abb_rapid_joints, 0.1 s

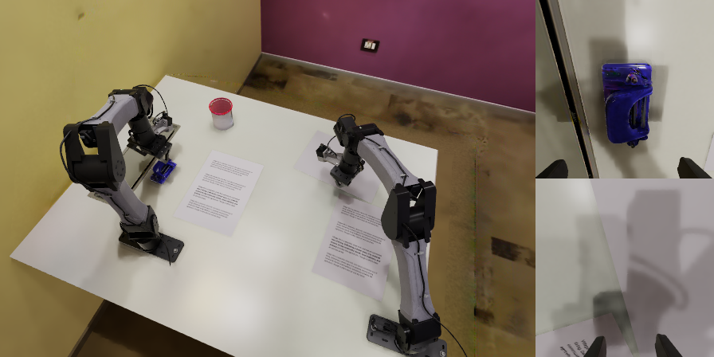R joints 35 138 128 -75 3 -34, 402 -116 56, 8 0 -100, 93 -36 7, 38. L joints 23 89 68 -68 1 26, 244 496 98, -1 0 -100, -6 -100 0, 80. Camera -208 -71 916, 51 19 -84, 35 -94 1
T_ROB_R: MoveAbsJ [35.0,138.1,127.8,-75.2,2.9,-34.5], vmax, fine, tool0;
T_ROB_R: g_MoveTo 37.9;
T_ROB_L: MoveAbsJ [23.0,89.0,67.9,-68.4,0.7,26.5], vmax, fine, tool0;
T_ROB_L: g_MoveTo 79.7;

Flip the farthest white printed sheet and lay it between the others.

T_ROB_R: MoveAbsJ [35.9,143.7,135.8,-79.7,3.9,-39.6], vmax, fine, tool0;
T_ROB_R: g_MoveTo 39.1;
T_ROB_L: g_MoveTo 80.1;
